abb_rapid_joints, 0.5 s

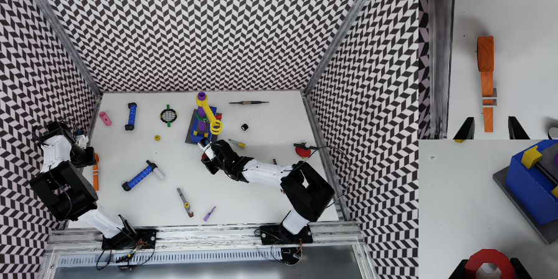R joints 44 97 49 5 -1 -1, 312 0 67, 50 50 -70, 71 -71 0, 41. L joints 34 101 76 -59 2 22, 287 491 88, 10 3 -99, 20 -98 -1, 35. Camera -92 19 943, 49 -3 -87, -3 -100 2
T_ROB_R: MoveAbsJ [44.1,97.3,48.7,4.7,-0.7,-0.9], vmax, fine, tool0;
T_ROB_R: g_MoveTo 41.4;
T_ROB_L: MoveAbsJ [34.2,100.7,75.5,-58.7,1.6,22.2], vmax, fine, tool0;
T_ROB_L: g_MoveTo 35.2;

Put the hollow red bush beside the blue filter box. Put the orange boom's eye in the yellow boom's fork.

T_ROB_R: MoveAbsJ [44.0,98.6,47.3,5.2,-0.6,-1.1], vmax, fine, tool0;
T_ROB_R: g_MoveTo 0.0;
